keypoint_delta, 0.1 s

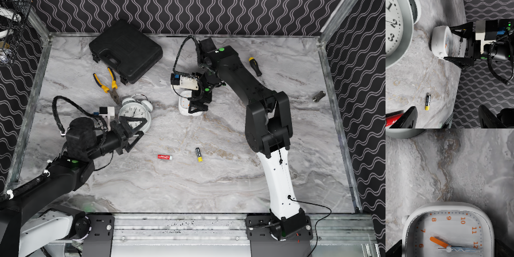R 7 807 428, -44 89 -10, 6 14 99, 93. L -152 728 287, 75 37 55, 28 -93 23, 68. Camera 852, 1 93 37, 100 -1 0

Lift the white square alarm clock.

R497514499499498498502501497 L500500500501496501499504499
